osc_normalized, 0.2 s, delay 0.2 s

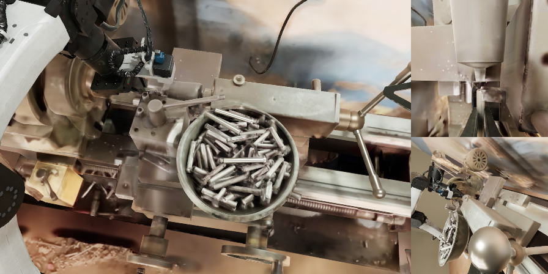R 346 -294 243, 37 88 -30, 38 -43 -82, 0. L 394 141 159, 2 -38 -92, -98 16 -9, 8. Camera 59 0 713, 39 2 -92, 3 -100 -1

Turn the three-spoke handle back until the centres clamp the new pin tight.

[0.086, -0.013, -0.084, -0.009, -0.015, 0.010, 1.00, 0.000, 0.000, 0.000, 0.000, 0.000, 0.000, 0.98]
